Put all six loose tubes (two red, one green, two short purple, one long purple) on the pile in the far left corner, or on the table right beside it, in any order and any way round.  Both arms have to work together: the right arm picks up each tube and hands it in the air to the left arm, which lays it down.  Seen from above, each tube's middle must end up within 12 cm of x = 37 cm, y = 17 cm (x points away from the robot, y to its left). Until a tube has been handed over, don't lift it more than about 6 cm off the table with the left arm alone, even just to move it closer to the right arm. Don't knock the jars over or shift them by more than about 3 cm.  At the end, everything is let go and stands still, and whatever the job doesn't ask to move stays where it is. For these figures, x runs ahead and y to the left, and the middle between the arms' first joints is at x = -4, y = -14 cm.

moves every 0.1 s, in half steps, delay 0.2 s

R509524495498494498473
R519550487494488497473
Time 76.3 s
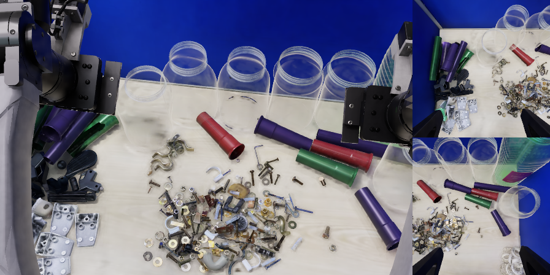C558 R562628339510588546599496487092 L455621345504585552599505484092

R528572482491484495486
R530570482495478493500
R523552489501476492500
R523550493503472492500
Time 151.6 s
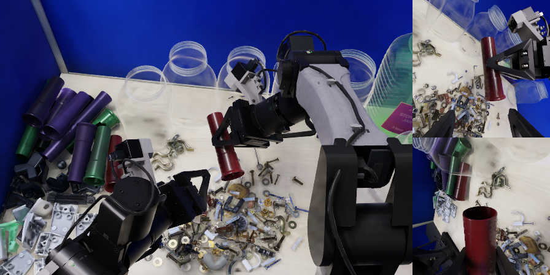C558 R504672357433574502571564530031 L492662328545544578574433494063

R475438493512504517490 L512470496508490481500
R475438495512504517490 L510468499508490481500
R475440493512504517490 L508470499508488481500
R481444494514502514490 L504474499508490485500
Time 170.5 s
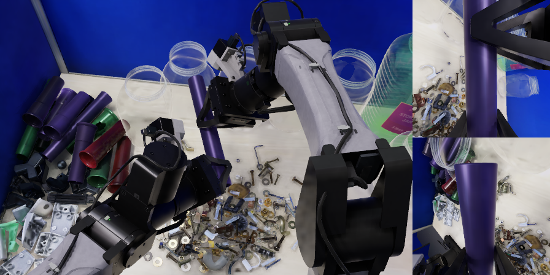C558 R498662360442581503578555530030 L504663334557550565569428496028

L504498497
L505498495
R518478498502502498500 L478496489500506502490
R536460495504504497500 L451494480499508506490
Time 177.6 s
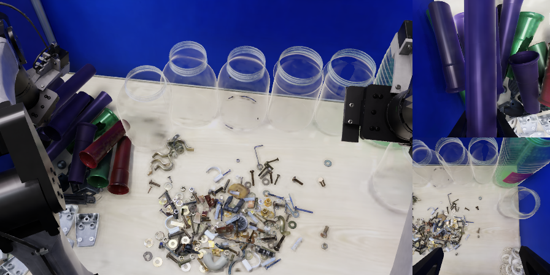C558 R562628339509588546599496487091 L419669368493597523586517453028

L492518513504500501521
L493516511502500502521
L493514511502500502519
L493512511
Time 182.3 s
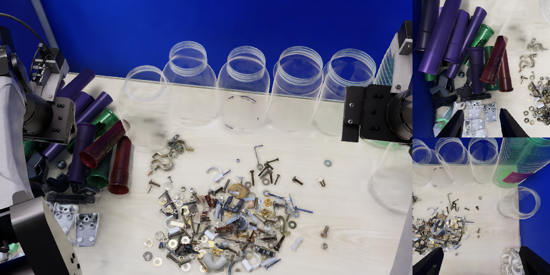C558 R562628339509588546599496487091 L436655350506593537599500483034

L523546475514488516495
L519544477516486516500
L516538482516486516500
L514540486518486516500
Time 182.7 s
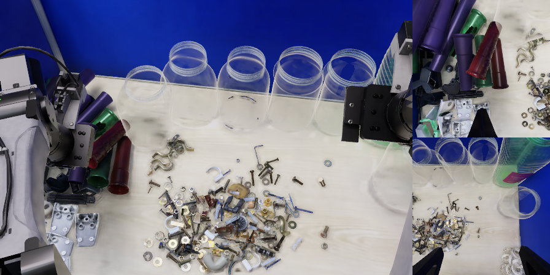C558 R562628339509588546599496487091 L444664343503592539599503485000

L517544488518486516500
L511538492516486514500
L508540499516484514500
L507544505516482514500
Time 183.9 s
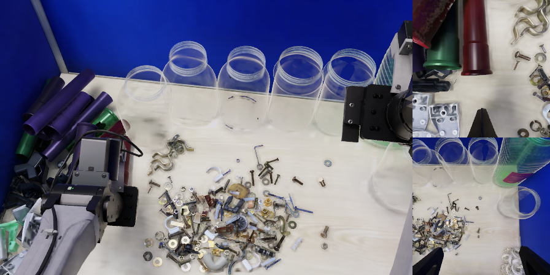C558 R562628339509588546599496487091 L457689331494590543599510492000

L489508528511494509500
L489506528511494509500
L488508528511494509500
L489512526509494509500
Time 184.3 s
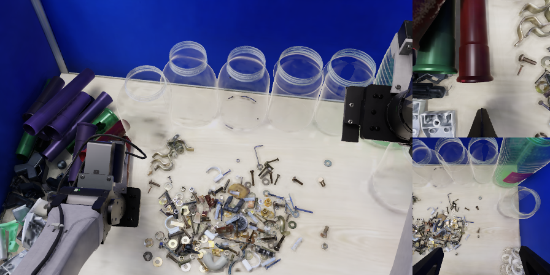C558 R562628339509588546599496487091 L457692332494590544599511493000

L489514526509496509500
L489506524509496509500
L487502522509496509500
L486498520509496509500
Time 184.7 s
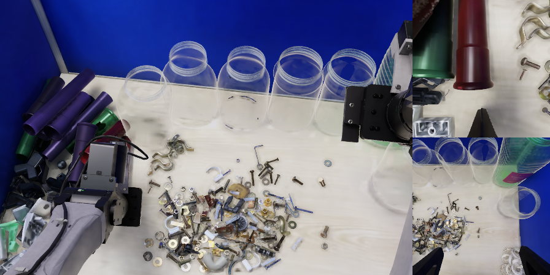C558 R562628339509588546599496487091 L457695333493589545599511493000

L486498518507496509500
L486500516505496509500
L486500514505496509500
L490498513505496507500
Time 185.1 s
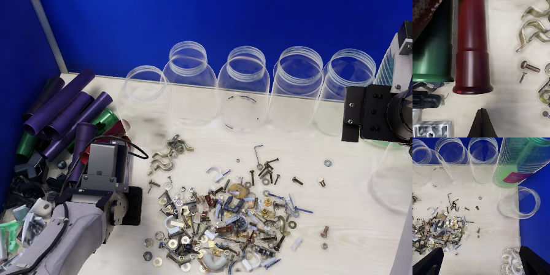C558 R562628339509588546599496487091 L457695334493589546599511494000

L493496511505498505500
L497498504
hold
hold
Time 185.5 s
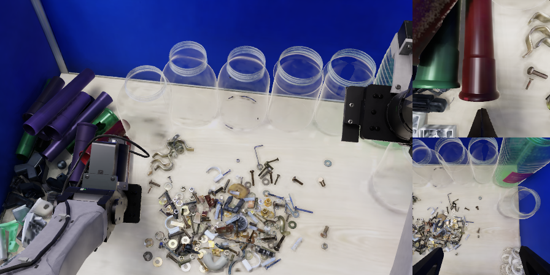C558 R562628339509588546599496487091 L456695336489587548599515495000

hold
hold
L501502510
L501500520
L502500530
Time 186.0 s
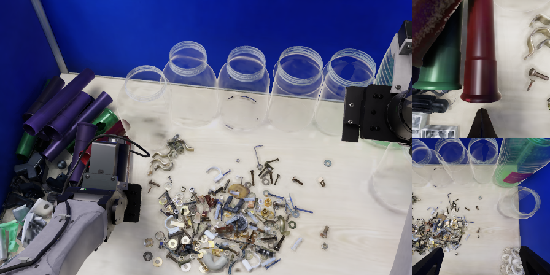C558 R562628339509588546599496487091 L456695336488587548599515496000

L501490542
L503478552510500499500
L501474556512500498500
L503474552510500499500
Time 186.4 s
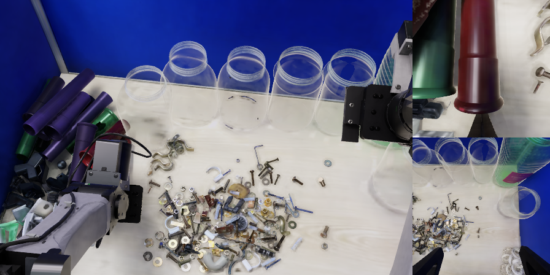C558 R562628339509588546599496487091 L456698336488589543599516495000

L500478546508500499500
L501476542508500497500
L501476538510500497500
L500476532510500499500
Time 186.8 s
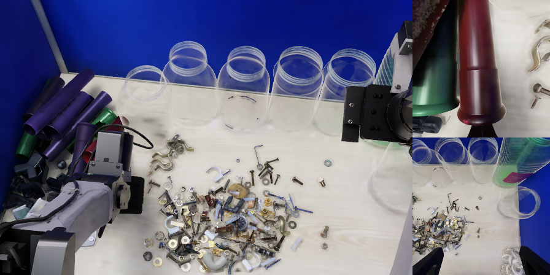C558 R562628339509588546599496487091 L456698340488589544599516495000

L500478530510500499500
L497456510508500497500
L493436493508502497500
L483410490505502495500
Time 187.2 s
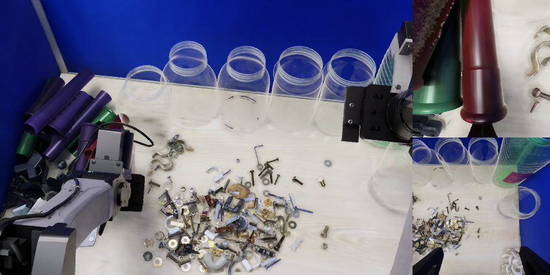C558 R562628339509588546599496487091 L456697341488589545599516495000

L472398489501504496500
L472412488493508495500
L473424491489512493500
L473428497485516492500
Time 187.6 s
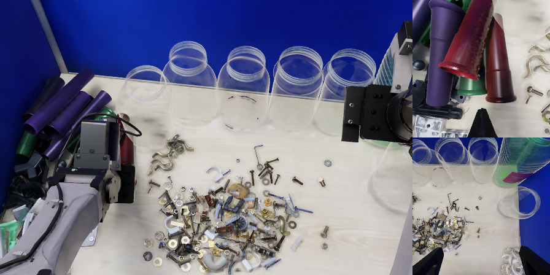C558 R562628339509588546599496487091 L453685342487585551599516499000

L471422508487518492500
L485444506489518491500
L487452508489518491540
L483452510487518490540
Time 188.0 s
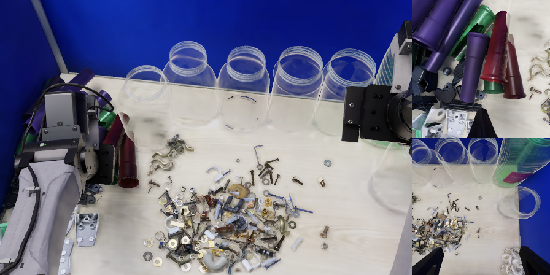C558 R562628339509588546599496487091 L446673345488586549599515498000

L471436526489516489540
L483446520493516491540
L486446516492518489540
L487450510490518487526
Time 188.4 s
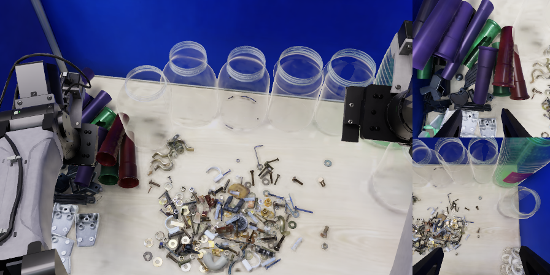C558 R562628339509588546599496487091 L440665350491588546599513494057

L480442517490514487510
L484448514492514489500
L492458503492514487500
L497466496492514487500
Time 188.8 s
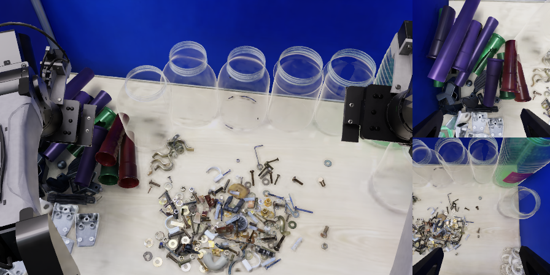C558 R562628339509588546599496487091 L435657355494589545599511490092

L499468494492512489500
L501470494494512489500
L501474494494510489500
L501476494494508489500
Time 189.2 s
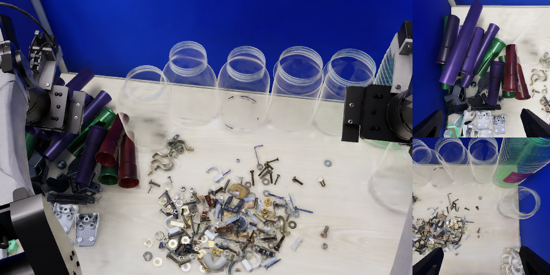C558 R562628339509588546599496487091 L433653357497590543599509488092

L501476494495508491500
L501476494497508490500
L501478494497508490500
L503484494497508490500
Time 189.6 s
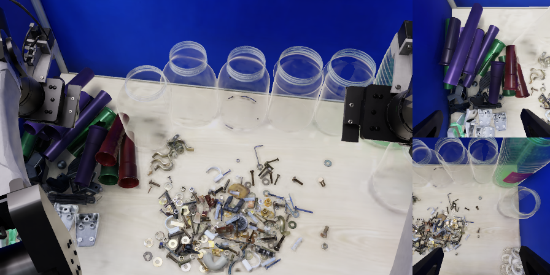C558 R562628339509588546599496487091 L431650357498591542599508486092

L507488493497508490500
L509490491499506490500
L509488491499506490500
L507488493499506492500
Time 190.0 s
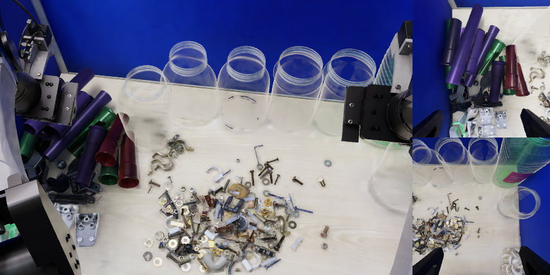C558 R562628339509588546599496487091 L431649358499591541599508485092

L505490495499504492500
L506494497499504494500
L506500497
hold
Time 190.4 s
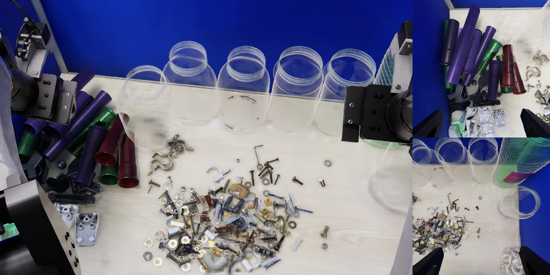C558 R562628339509588546599496487091 L431648357502591541598506483092

hold
hold
hold
hold
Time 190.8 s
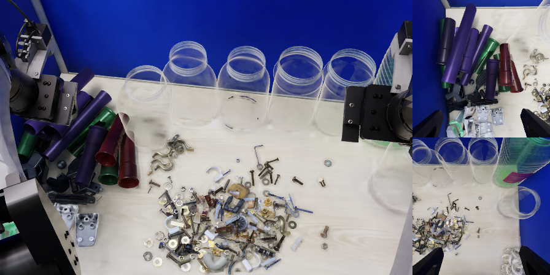C558 R562628339509588546599496487091 L431648357504591540598503482092

L511520492504498503460
L524542483507496505460
L539560471509494507460
L546556468515492508460
L536538481520490512460
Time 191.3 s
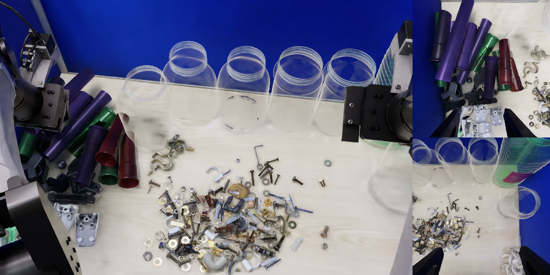C558 R562628339509588546599496487091 L432651355505592539598502482053

L530536482522486513476
L528540482522486513495
L527540478520486512500
L527542478520484512500
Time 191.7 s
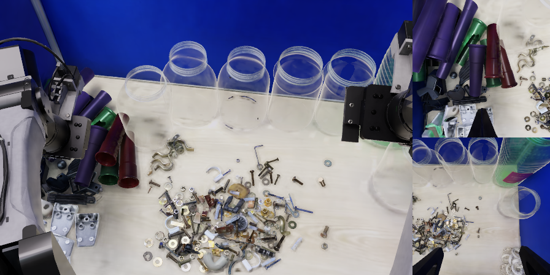C558 R562628339509588546599496487091 L442662346504591541598504482000

L528544480520484514500
L522538485518484512500
L521540487520482512500
L519546491522482511500
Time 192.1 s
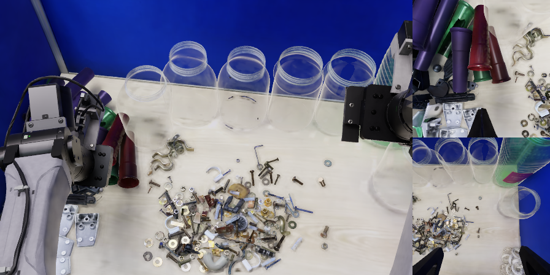C558 R562628339509588546599496487091 L450671340501590545598507484000

L513536494519484510500
L510538501519482508500
L509540511521482507500
L514554514519484508500
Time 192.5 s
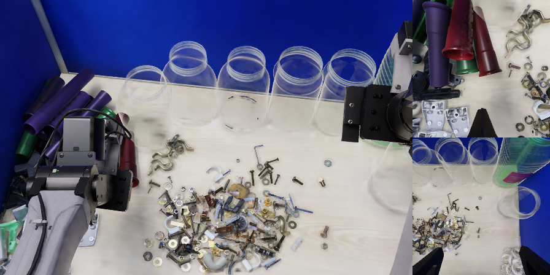C558 R562628339509588546599496487091 L455679335499589546598510485000

L509556521519484508500
L500546534521484507500
L497542541521484505500
L494530543521486505500
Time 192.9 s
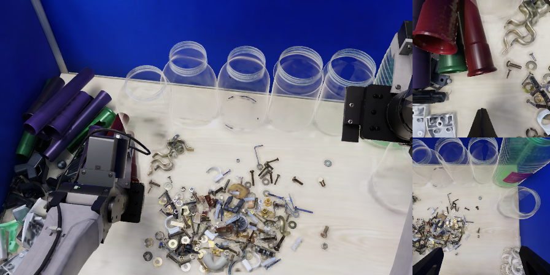C558 R562628339509588546599496487091 L459689334495588548598512487000

L492520543521488503500
L492508545519490504500
L490500544517492504500
L488496544515492504500
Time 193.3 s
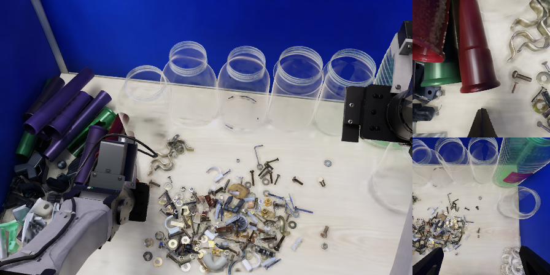C558 R562628339509588546599496487091 L460695338493587550599513490000

L486488548517492504500
L485482554517492504500
L485476556519494504500
L488478546517494504500
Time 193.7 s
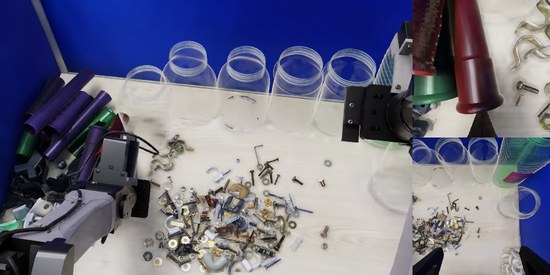C558 R562628339509588546599496487091 L460698340493587549599513491000

L489480540517496504500
L489480540515496504500
L489480540515496504500
L491478538517496504500
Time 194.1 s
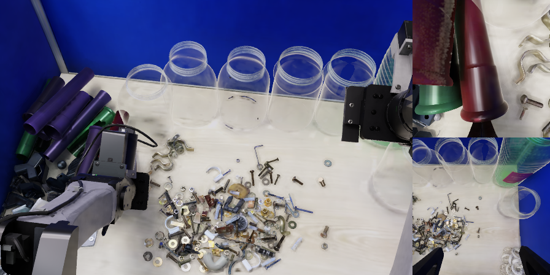C558 R562628339509588546599496487091 L459698344492587549599513492000

L492478533517498504500
L492478529517498504500
L491478523517498504500
L492478517517496504500
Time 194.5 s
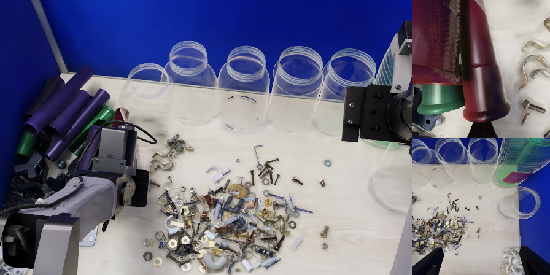C558 R562628339509588546599496487091 L459698345492587549599514493000

L495480509514496502500
L495482507514496502500
L495484507512496502500
L495490505510496503500
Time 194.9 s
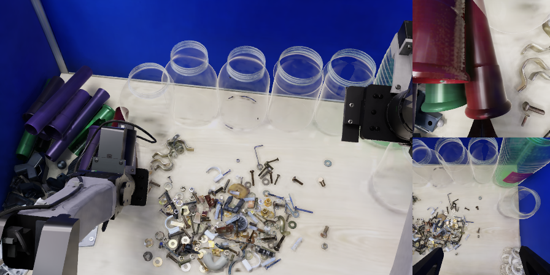C558 R562628339509588546599496487091 L458697346492586551599514493000

L494492503508496503500
L494492503510496503500
L494492503508496503500
L494494503508498503500
